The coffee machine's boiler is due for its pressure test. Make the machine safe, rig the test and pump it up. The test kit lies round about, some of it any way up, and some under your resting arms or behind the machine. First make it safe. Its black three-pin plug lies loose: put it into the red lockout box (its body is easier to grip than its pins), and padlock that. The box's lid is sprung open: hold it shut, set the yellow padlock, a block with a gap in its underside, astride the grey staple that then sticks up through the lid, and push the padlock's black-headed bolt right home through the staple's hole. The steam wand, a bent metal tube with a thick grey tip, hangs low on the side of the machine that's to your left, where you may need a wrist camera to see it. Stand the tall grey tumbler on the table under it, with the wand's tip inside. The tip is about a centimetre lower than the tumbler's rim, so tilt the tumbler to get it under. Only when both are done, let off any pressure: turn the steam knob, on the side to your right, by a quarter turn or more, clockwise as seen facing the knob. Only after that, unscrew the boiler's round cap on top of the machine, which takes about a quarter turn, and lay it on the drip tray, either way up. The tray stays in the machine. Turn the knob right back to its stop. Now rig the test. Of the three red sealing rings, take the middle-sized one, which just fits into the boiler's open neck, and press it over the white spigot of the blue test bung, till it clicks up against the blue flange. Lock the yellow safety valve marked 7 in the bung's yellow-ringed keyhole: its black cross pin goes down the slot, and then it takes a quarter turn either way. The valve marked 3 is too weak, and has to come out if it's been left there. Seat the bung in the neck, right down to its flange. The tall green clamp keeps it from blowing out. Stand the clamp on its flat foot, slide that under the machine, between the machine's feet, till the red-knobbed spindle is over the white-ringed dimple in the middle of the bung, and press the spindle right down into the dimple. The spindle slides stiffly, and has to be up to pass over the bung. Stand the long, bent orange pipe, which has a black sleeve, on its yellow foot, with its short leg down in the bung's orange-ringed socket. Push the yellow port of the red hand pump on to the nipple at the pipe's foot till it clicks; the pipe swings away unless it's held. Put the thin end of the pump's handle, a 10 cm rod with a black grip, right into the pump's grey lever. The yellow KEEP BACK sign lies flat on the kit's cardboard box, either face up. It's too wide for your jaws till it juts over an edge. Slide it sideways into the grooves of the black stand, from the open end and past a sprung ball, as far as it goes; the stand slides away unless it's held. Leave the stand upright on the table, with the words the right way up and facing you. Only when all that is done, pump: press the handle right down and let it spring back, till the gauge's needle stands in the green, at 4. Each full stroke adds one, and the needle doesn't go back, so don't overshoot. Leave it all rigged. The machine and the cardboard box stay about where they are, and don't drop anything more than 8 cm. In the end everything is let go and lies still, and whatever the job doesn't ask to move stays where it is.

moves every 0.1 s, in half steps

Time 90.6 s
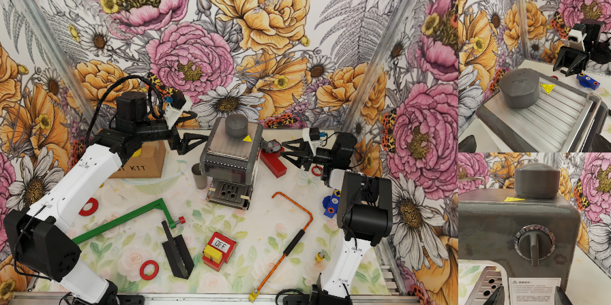C550 R544661389403499526526499597041 L482627382588527539539505408095

L546546558480490512500
L536544552483490509500
L533538546486492506500
L531534540489492506500
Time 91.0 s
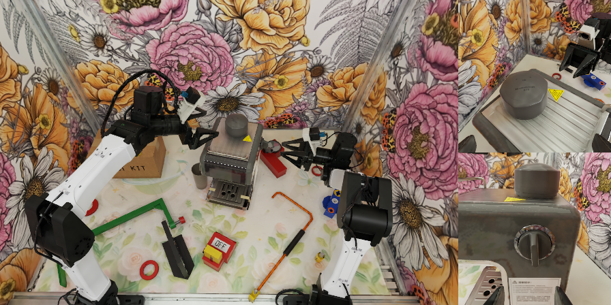C550 R544661389403499526526499597041 L488630388586532540541502409095

L528530538490494504500
L523530533490494504500
L520532531490494504500
L519534529489494503500
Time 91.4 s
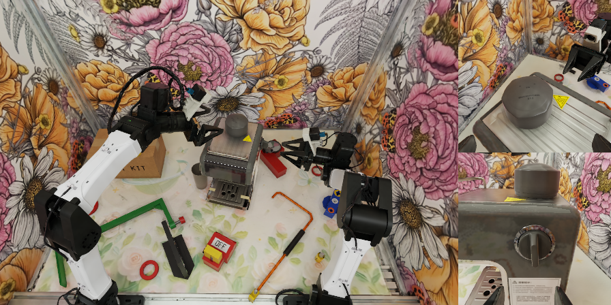C550 R544661389403499526526499597041 L491630390585533540542502409095

L522534529489496503500
L522532529490496502500
L519532526492496503500
L513532521492496503500
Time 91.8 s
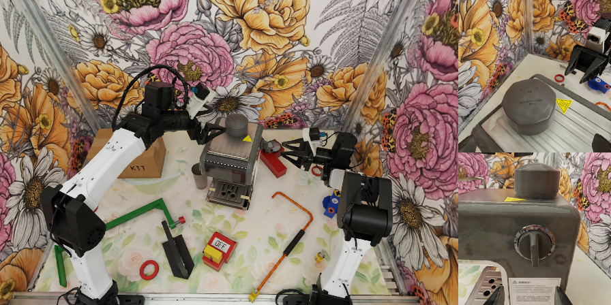C550 R544661389403499526526499597041 L493630392585534540542501409095

L510530518492496503500
L509528520493496502500
L510528518493496502500
L510528518493496502500
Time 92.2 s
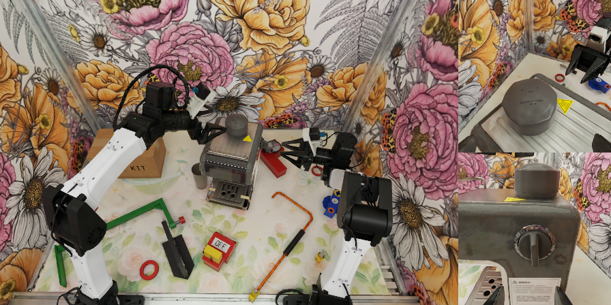C550 R544661389403499526526499597041 L493631393585535540543500410095

L507526515493496502500
L504516510
L500502506
L501494501
